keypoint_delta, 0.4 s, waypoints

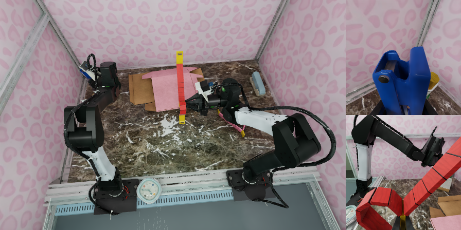R 31 616 429, -100 1 -9, -9 3 100, 5. L -417 658 628, -79 26 56, 53 -19 83, 39. Camera 869, -2 85 52, 100 3 0

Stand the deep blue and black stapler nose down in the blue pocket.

R501495500500499505500498494 L494539507481515466522498531
